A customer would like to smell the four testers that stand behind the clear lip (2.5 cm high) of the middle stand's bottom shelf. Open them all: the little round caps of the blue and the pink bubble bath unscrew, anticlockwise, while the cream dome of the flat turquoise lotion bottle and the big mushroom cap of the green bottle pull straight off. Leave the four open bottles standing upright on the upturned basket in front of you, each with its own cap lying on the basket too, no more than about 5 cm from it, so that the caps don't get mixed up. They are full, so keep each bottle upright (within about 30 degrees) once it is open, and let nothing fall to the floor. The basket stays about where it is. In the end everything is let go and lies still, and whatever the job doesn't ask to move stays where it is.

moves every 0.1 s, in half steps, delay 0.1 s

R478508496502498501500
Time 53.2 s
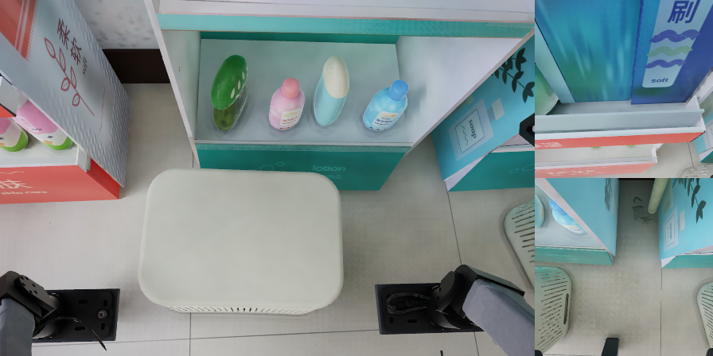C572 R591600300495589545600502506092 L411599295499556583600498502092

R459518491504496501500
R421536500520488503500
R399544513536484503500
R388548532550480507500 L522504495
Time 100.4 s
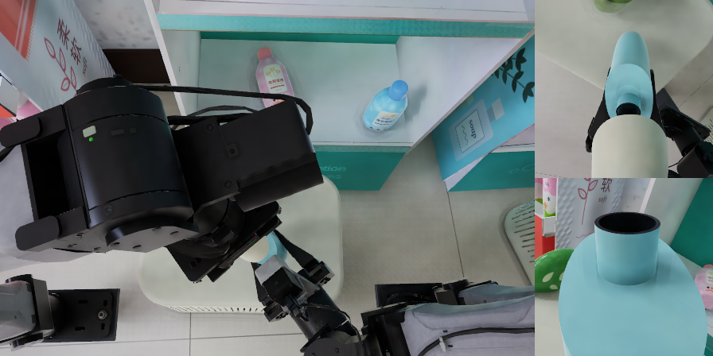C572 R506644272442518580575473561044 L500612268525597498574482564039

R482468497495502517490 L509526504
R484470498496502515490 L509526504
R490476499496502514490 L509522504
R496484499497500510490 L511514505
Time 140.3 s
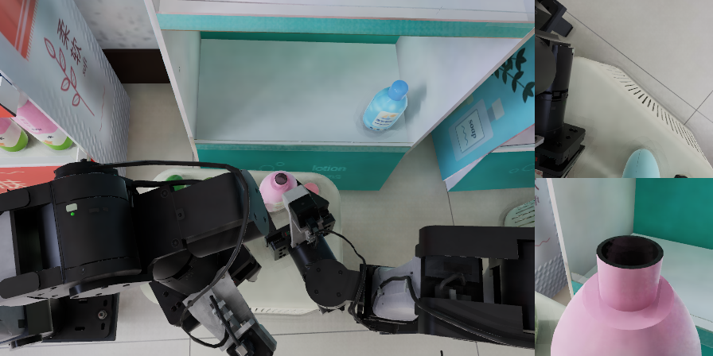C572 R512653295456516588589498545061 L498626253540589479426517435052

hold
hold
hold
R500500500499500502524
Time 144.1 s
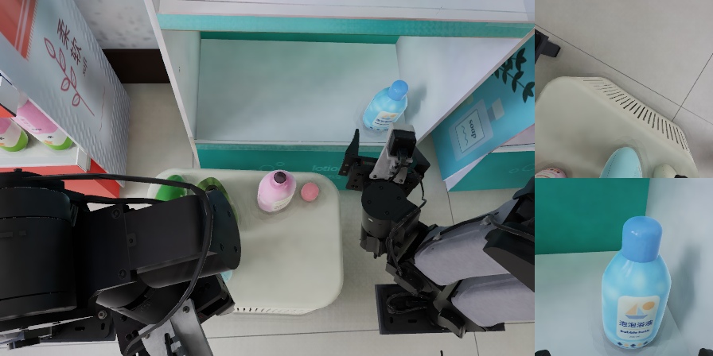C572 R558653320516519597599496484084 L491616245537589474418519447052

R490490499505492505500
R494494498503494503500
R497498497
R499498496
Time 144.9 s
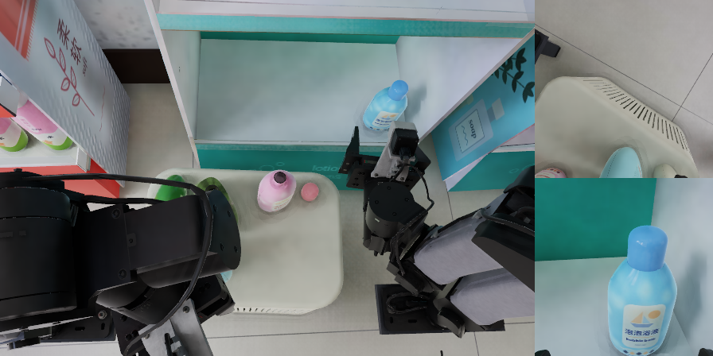C572 R557652320513517598599498487084 L491616245537589474418519447052

hold
R505512520500508500500
R510522540500514500500
R519530563499522502500
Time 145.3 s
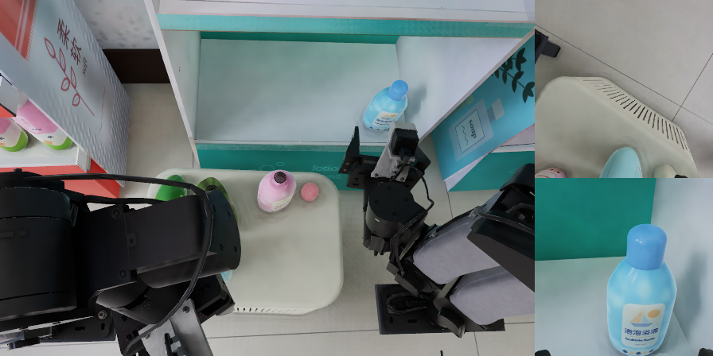C572 R557653320513517598599498487084 L491616245537589474418519447052

R516520579507526506500
R513510576510524509500
R514512566509522506500
R514506549507516506500
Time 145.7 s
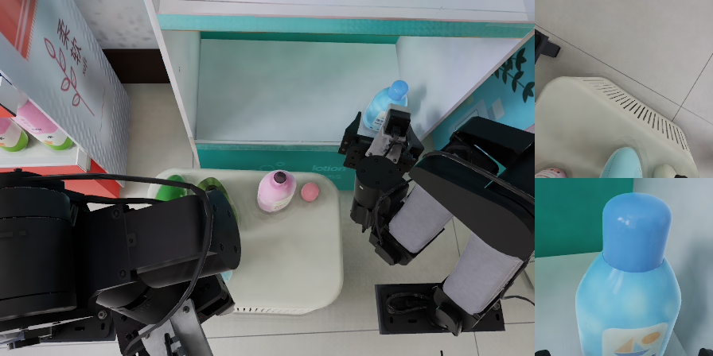C572 R561660331527519594596495473084 L491616245537589474418519447052

R514504539505514505500
R508500525503508503500
R504500518503506503500
R499500512
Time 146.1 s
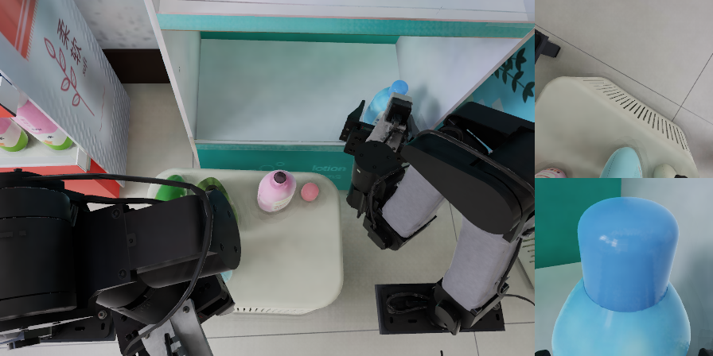C572 R563661336532518593595497468084 L491616245537589474418519447052

R499500510
R499498512
R499498510
R500500508501502502460
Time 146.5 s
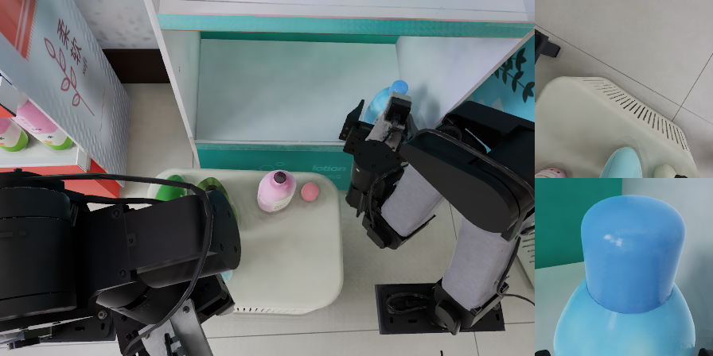C572 R563661336532518593595497468084 L491616245537589474418519447052

R503502503501502502460
R504502501500502500460
R502502501500502500460
R502502501500502500460
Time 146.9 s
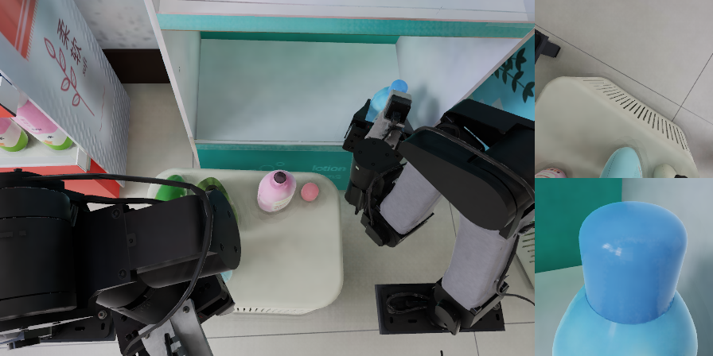C572 R563661337532517593595498467060 L491616245537589474418519447052

R502502501500502500460
R500488500
R501474498
R495450495
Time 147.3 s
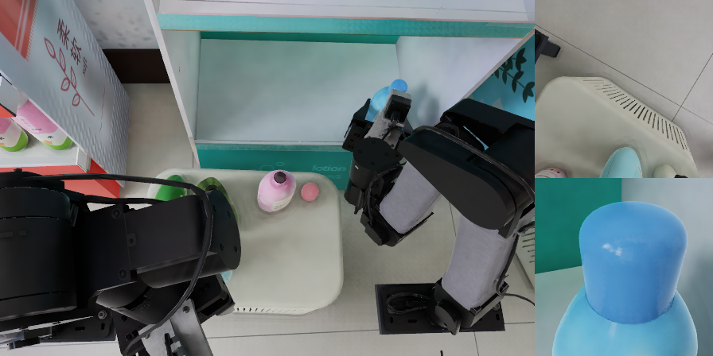C572 R563661337533517593594498467060 L491616245537589474418519447052

R492426492
R481406487
R478404482505502503490
R462420465501496502490
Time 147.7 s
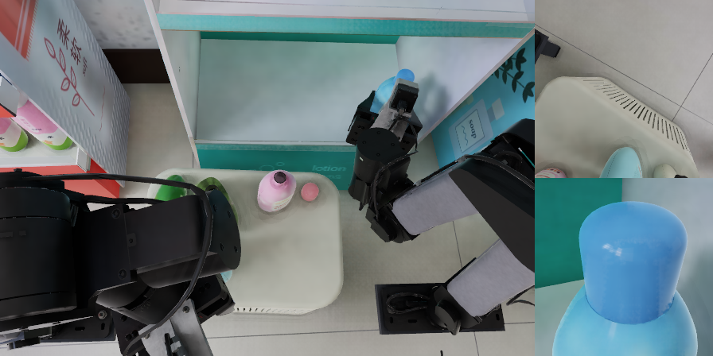C572 R563653337533518593594497467060 L491616245537589474418519447052

R455430451500490500490
R442440416500474500490
R432446389501460498490
R431462364501446498490
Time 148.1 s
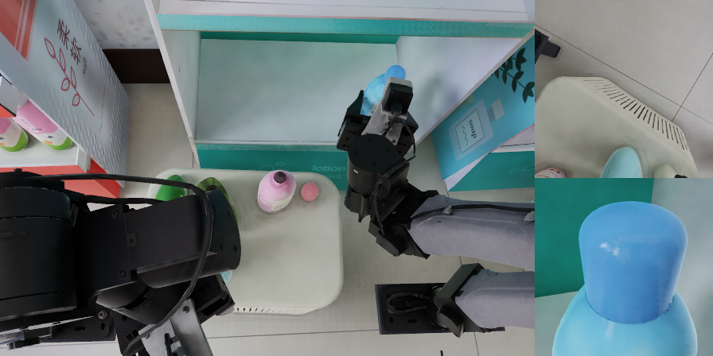C572 R552640329521517596598499479060 L491616245537589474418519447052

R435482355499442496490
R438498353498440493490
R437504355498440491490
R438508357501442490490
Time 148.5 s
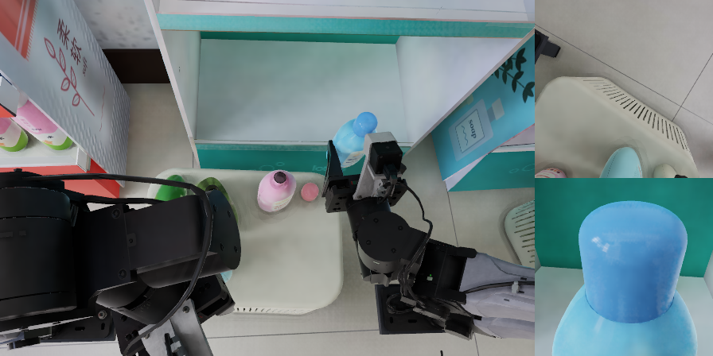C572 R537635305483516597598500517060 L491616245537589474418519447052

R441510362501446490490
R440510366502450492490
R437504372503454497490
R428494375503458503490
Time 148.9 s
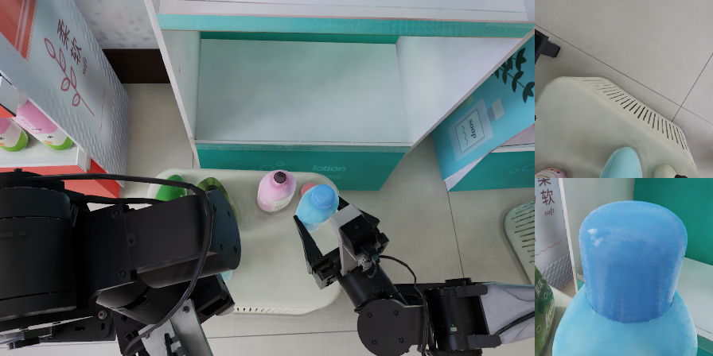C572 R523637280448519584584494553060 L491616245537589474418519447052

R417480375502460509490
R409470375498460516490
R403462375494460523490
R406466386491464525490
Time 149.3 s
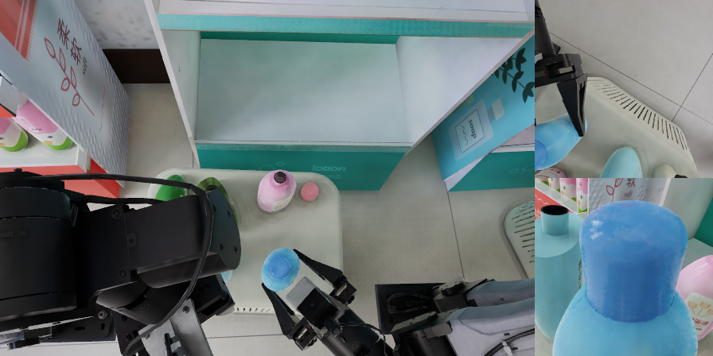C572 R511643260430522568567485573060 L491616245537589474418519447052

R412478396492464523490
R431488424492474521490
R447492449490482520490
R461488467490490522490
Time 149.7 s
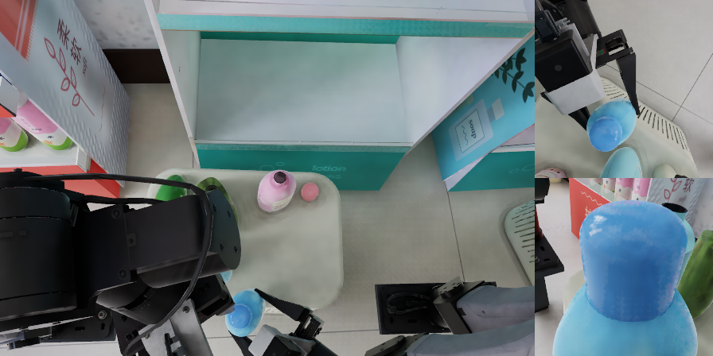C572 R500648248421523557555485582060 L491616245537589474418519447052

R469484475490492522490
R476474481492494523490 L510506503499506498500
R482466483492496521490 L519514507497512495500
R486462484493496519490 L517514507495510495500
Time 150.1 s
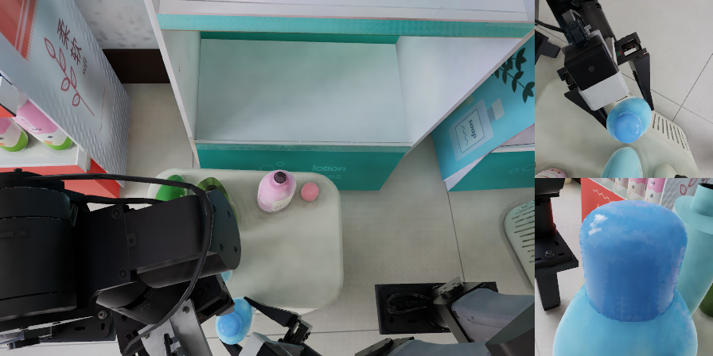C572 R497651245419522554552486584060 L491616245537589474417519447052

R489464487494498515490 L517514507497506497500
R491468487494498513490 L514510502
R491468487494498513490 L515506500
R492470492495498511490 L514508502
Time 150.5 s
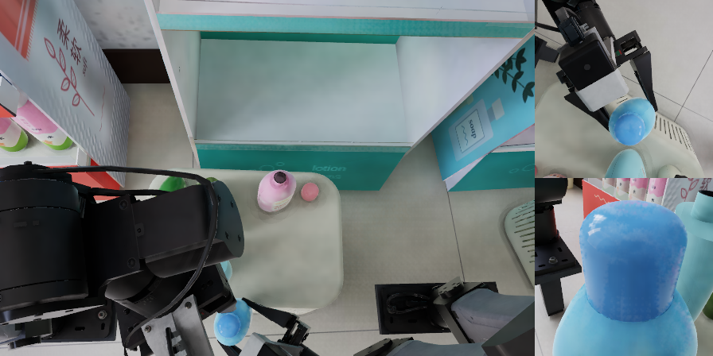C572 R496650245418520554553489584060 L492617246537588471415519450052

R495474495496498509490 L514508502
R497480495498498508490 L512506501
R499486496498500506490 L508504502
R499492498 L506502502
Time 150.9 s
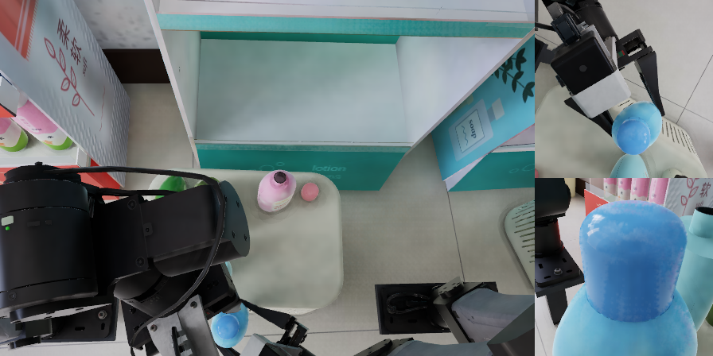C572 R495647244417518553553493585060 L493618245537588470415519451052

hold
hold
hold
hold
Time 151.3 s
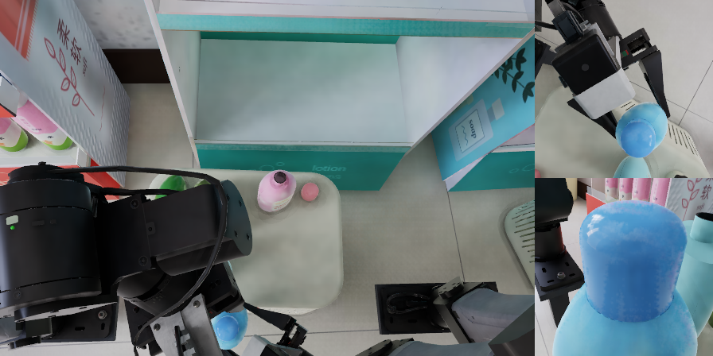C572 R495647244417517553552493585060 L494618246538588470415520451052

hold
L504526493495504511500
L510554484490508522500
L514570477488508530500
L512572470488508530500
L507540475493506517500
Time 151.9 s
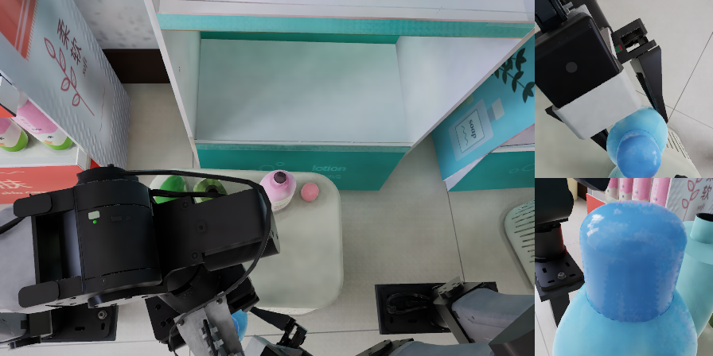C572 R495647244417517553552494585060 L496627245527590466413507451052

L501514480496502507500
L499498487
L497494489
L497496489
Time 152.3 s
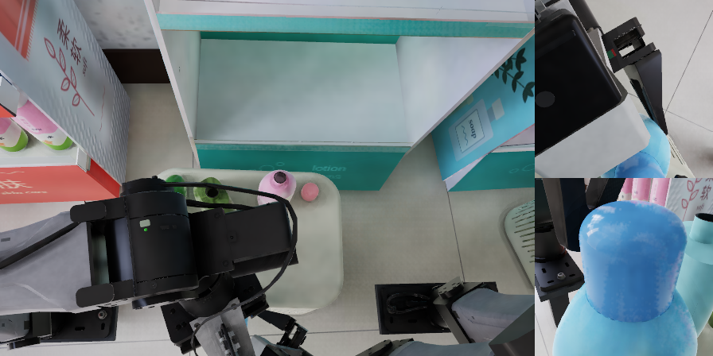C572 R495647244417517553553494585060 L497631243522591464412503453052

L495496488
L496496491
L495496495
L497496497500500500460
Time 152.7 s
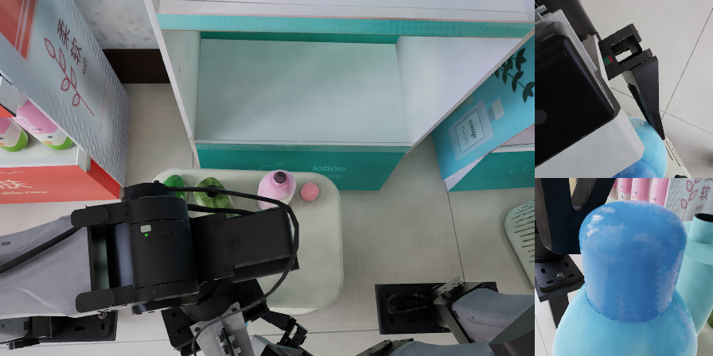C572 R495647244417517553553494585060 L497631242522591463412502453052

L499496498500500500460
L498496499501500498467
L500496500501500498473
L500496500501500498473
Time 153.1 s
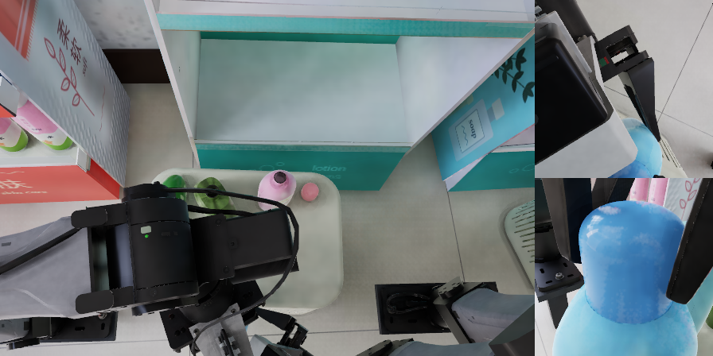C572 R495647244417517554553493584060 L496631242521591463412501453028

L500496500501500498473
L501496502501472498490
L501494502501444496490
L503494505501402496490
R501504502 L508492510499372496490
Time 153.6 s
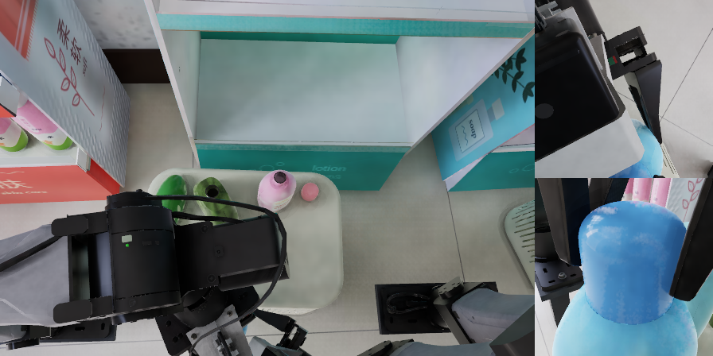C572 R495646244417517553552493585060 L496630241525590465416502446028

R505504505 L510490515497350497490
R508506508 L513490520497336497490
R508508508 L512486526495332497490
R508508510 L507484527495330495490
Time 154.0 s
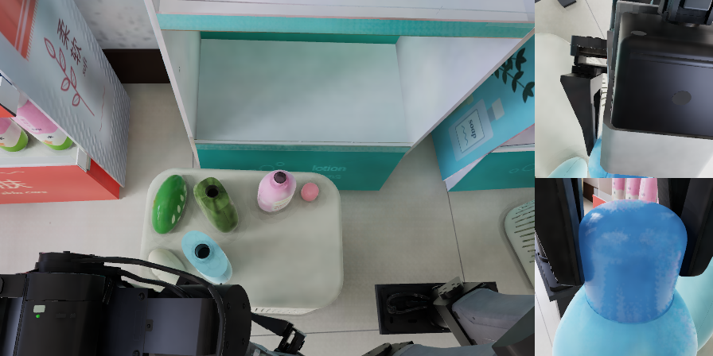C572 R494646242415517551550493586060 L496630240542590491470504405028

R507508512 L507474529496342491490
R507508512 L505466528498356491490
R507508512 L504454526500382492490
R506504510 L500450525503404495490
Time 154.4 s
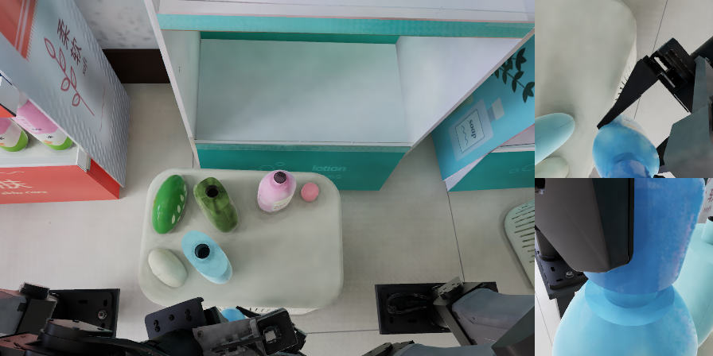C572 R495646242416517551550493586060 L497626241540590519539502408028

R502502507 L499462520505436495490
L496478524509460498490
R496502493 L494492530513476499490
R494502490501494498490 L499492529516484500490
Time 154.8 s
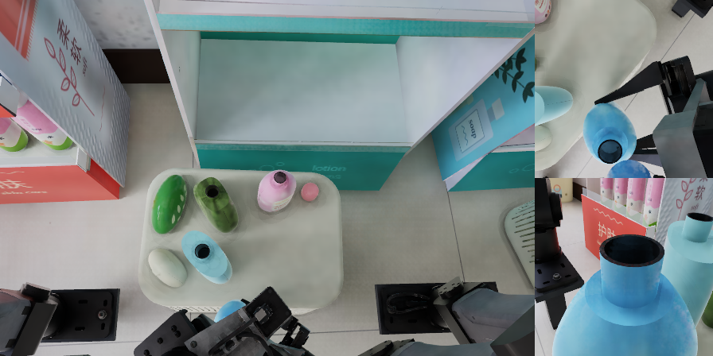C572 R496646244418516555554494584060 L497622240536590525564496423028

R494502490501492498490 L502492530516490500490
R494502490501492498490 L503492528518492501490
R494502490501494498490 L506492524516494500490
R496502491501494498490 L505492520513496499490
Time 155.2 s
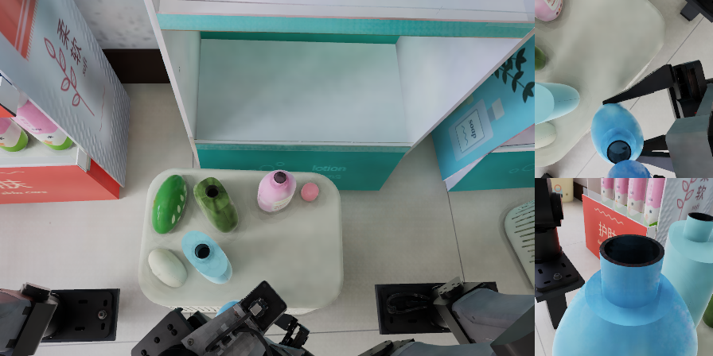C572 R496646244418517554554494584060 L496622241534590528567498426028

R496502493 L502494515508498500490
R497500495 L502496509
R499500496 L501498504
hold
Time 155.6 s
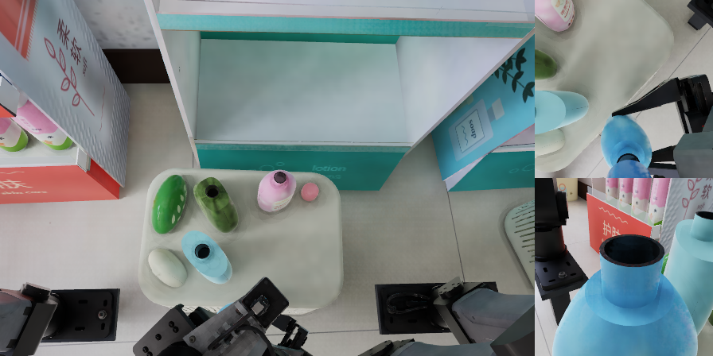C572 R495647243417517552552494585060 L497621243534588533568501427028

hold
hold
R507500487498496501490 L504490516
R515502475495492503490 L510476534
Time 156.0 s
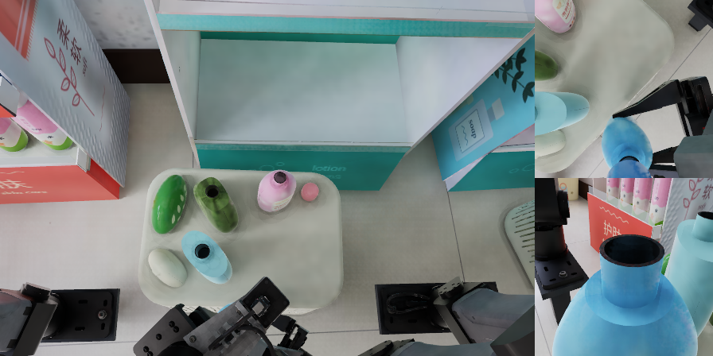C572 R495647243417517552552493585060 L497621243534588533568501427028

R516502479495494503490 L520472559500498500490
R510498486495496505490 L527474571498496501490
R505492497492500506490 L543510580497482505490
R504490499492502506490 L560540580492468506490
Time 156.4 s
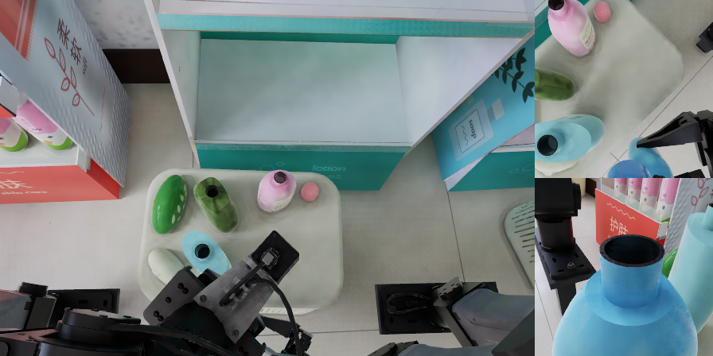C572 R497648241415518549549492587060 L500616255533587537574501432028

R504490499492502506490 L575578576488452507490
R502490499492502506490 L591594572485438500490
R502492499495502505490 L596598561486436492490
R502496501 L592598551487440486490
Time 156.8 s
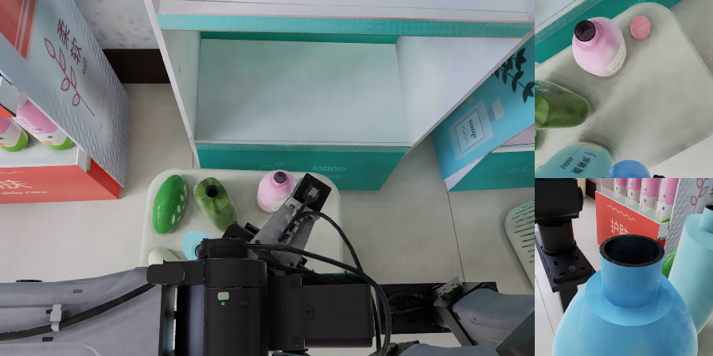C572 R497647241415518549549495587060 L509628269513590542588510453028

L574594526486466484490
L561590504486490484490
L545596479483514485490
L533616461482530491490
